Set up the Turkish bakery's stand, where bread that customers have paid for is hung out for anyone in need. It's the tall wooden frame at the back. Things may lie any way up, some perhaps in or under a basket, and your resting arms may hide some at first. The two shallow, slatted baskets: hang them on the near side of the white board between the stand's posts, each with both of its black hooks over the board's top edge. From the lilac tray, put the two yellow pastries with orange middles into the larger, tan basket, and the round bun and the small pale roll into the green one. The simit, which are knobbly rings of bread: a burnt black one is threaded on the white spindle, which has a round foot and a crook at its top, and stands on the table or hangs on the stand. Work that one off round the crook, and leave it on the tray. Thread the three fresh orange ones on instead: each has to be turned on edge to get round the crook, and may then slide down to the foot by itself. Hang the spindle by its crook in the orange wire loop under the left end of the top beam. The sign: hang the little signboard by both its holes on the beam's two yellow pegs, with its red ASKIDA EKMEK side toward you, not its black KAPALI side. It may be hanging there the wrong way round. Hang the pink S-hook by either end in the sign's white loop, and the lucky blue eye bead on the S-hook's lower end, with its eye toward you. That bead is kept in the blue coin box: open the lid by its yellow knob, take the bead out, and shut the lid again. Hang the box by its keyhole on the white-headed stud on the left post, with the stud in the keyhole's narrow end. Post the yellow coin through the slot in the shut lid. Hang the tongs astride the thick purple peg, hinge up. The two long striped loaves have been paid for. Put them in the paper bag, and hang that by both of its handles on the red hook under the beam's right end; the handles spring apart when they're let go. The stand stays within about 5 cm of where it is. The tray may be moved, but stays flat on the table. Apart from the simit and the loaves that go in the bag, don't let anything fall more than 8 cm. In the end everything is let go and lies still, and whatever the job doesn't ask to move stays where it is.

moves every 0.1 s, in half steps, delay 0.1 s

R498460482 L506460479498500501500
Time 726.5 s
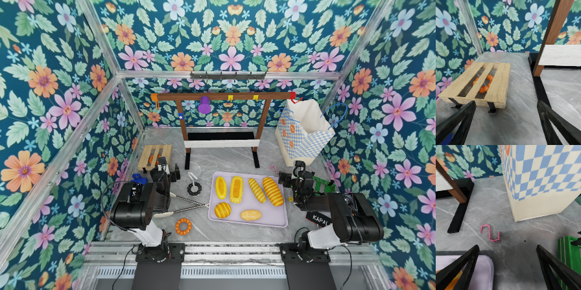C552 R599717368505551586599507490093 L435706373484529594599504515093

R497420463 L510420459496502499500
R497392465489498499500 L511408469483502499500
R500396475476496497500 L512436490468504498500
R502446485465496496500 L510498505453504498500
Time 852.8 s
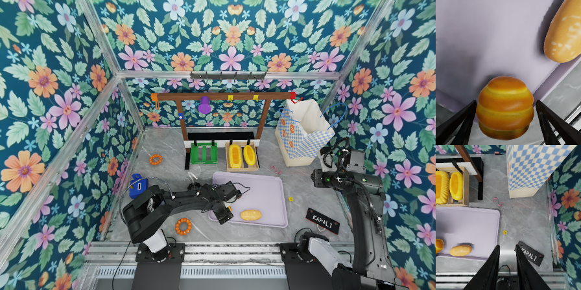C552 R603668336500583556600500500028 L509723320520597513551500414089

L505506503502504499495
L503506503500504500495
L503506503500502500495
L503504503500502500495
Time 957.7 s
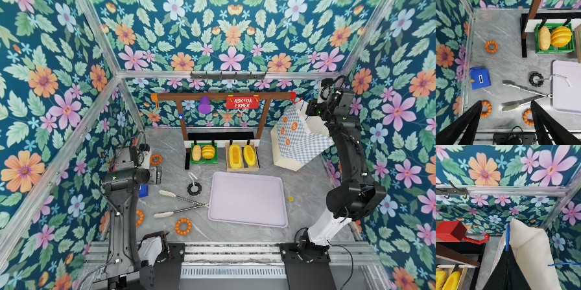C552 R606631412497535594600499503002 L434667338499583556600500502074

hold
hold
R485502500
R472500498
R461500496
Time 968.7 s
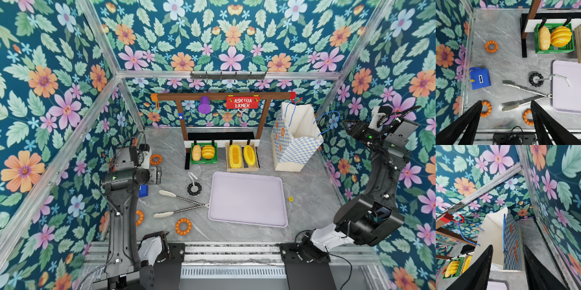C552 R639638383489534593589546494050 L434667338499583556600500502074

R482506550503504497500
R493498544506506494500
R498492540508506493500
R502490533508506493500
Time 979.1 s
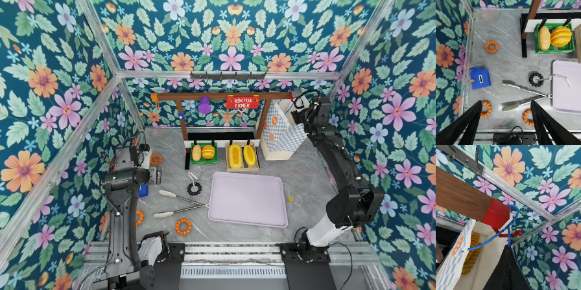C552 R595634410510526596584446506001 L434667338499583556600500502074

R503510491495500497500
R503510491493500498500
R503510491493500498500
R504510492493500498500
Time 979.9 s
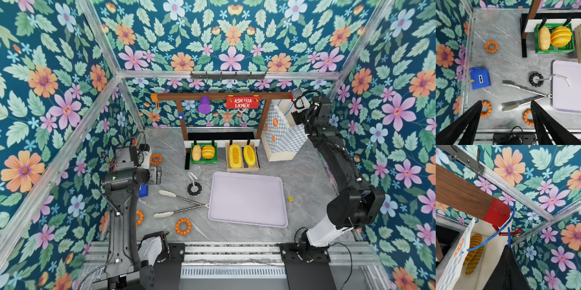C552 R595634410509526596583445507001 L434667338499583556600500502074

R500512500
R500512500
R500512500
R500510500
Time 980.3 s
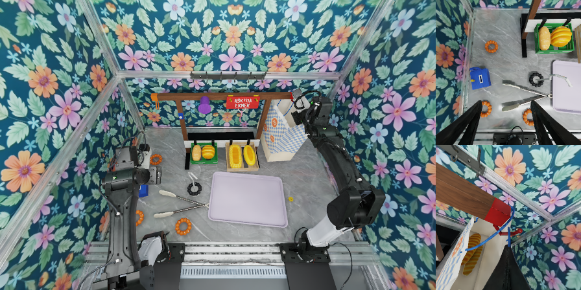C552 R595634409509527596583445507001 L434667338499583556600500502074

R500510500
R500510500
R500510500
R500510500
R501510502
R500508500
R501508502
R501508502
R503508501
R501508502
R501508502
R501508502
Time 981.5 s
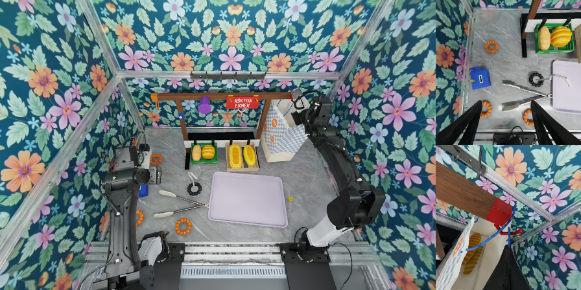C552 R595634409508527596583445508001 L434667338499583556600500502074

R503506501
R503506501
R501506502498502501518
R501506502498502501518
R501500504502502499511
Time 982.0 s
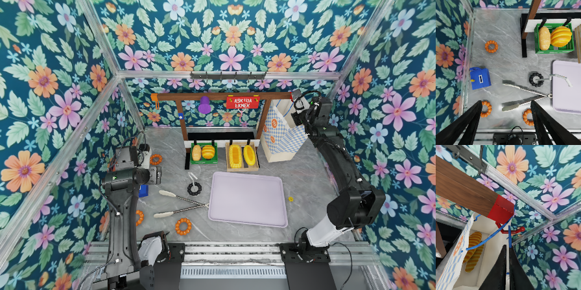C552 R595636409509531595583445510012 L434667338499583556600500502074

R500480508511500501500
R499472509513500502500
R498472507513498502500
R493466485513498502500 L483524499504496501519
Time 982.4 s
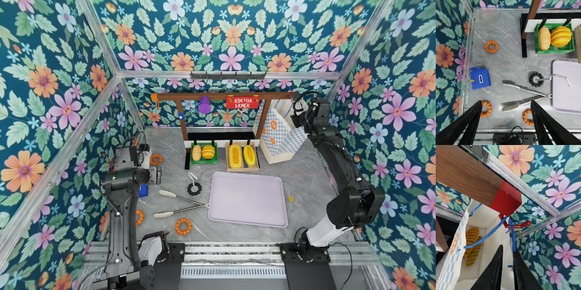C552 R595639408510534594583445511018 L434667338499583556600500502074

R492462463513498502500 L466550500509492501519
R490458440511498501500 L452570500513490502511
R493452444511498501500 L466542506513498502500
R490442434511498501500 L464528526527502506500
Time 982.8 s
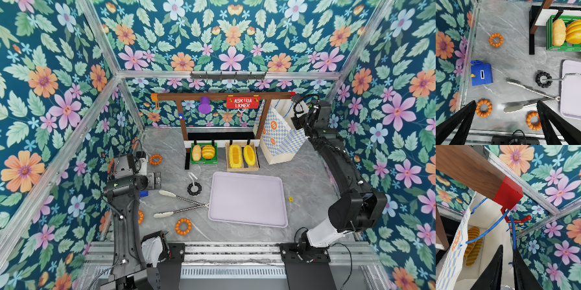C552 R596638405510533594583445510018 L428677335495583555600499510092

R487450425509498501500 L457524543537504509500
R488466422 L454532540537502509500
R492472442 L445526545540504513500
R496476466 L438518549545504517500
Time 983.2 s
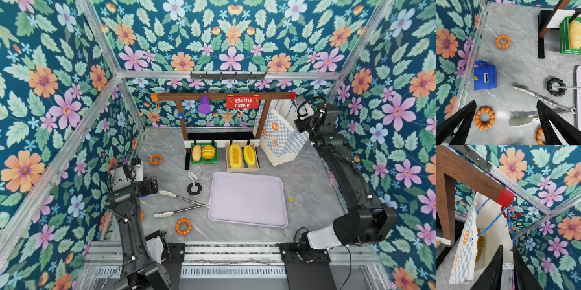C552 R594633396509529595583445509018 L421685337492577563599499514092

R497488482 L439514545543504518500
R496494487 L441516540542504520500
R494494487 L440516536538504522500
R494492487 L436526529534502523500
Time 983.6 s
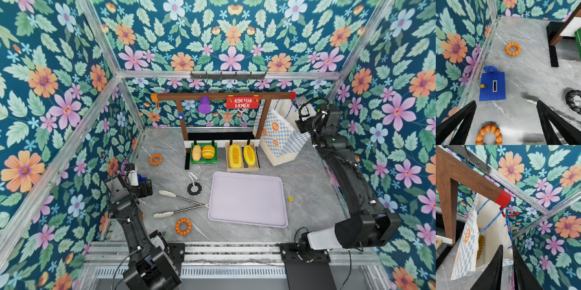C552 R594632394509529595583445509018 L412694340486567573598501518092

R496490489 L450536516521500514500
R499488490 L466536506514500510500
R500488492 L479532500508502506500
R501494496 L488518502508504504500
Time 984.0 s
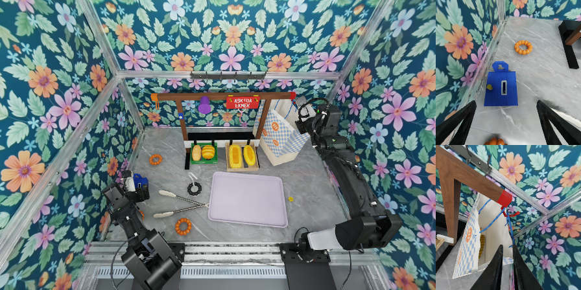C552 R594631393509529595583445509018 L405704339481563575597502523092

L489518499505502503500
L494518500503502503500
L494524495500502500500
L496524495
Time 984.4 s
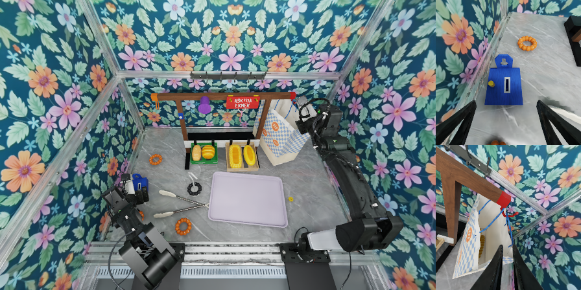C552 R594630392509528596583445508018 L403708338481564575597501524092

L495518497500502500500
L497516499
L497514499503502501500
L497514499
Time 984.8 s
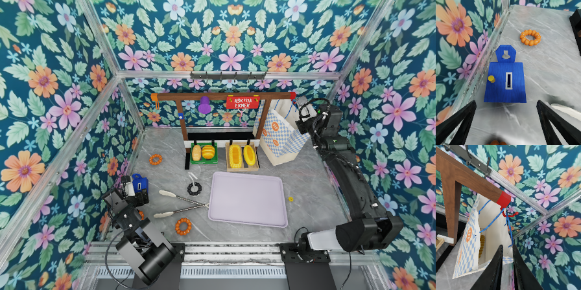C552 R594630392509528596583445508018 L402712337481565573597499526092

L499514498502502499500
L498508501
L500504500
hold
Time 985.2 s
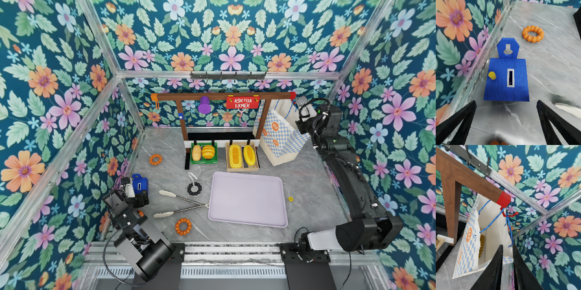C552 R594630392509528596583445508018 L402714336481566572596499527092

L503500503503506501500
L503500503503506501500
L503500503503506501500
hold
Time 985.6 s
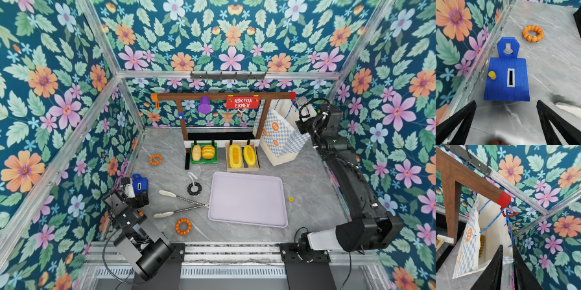C552 R594630392509528596583445508018 L402714336481566572596499526092

hold
hold
hold
hold
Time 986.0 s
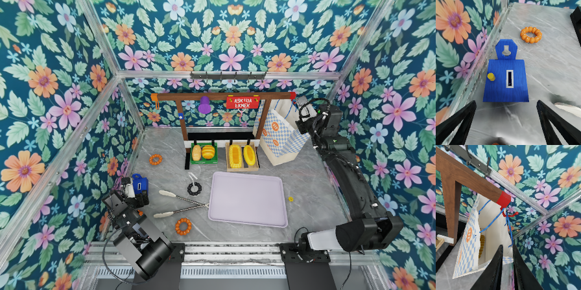C552 R594630392509528596583445508018 L402714337482565574597499525092

hold
L497512511
L493522525
L491526530
L489518531
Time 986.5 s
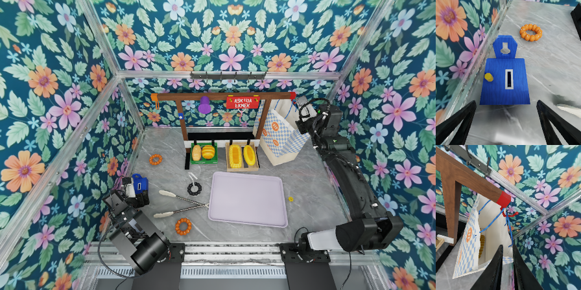C552 R594630392509528596583445508018 L402717338484566573597498523092

L481506527504494507500
L481504525504494505500
L482506522504494505500
L483506520501492504500
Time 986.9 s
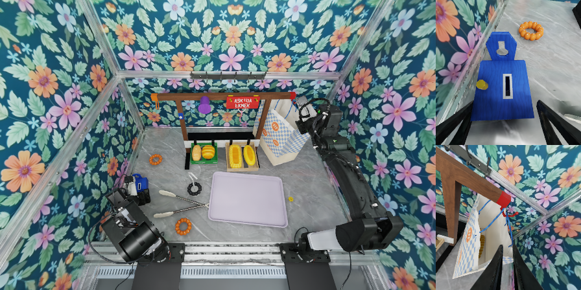C552 R594630392509528596583445508018 L402720342485566574598498522092

L484502522501492504500
L483502520501492504500
L483502520501492504500
L481500521501494504500
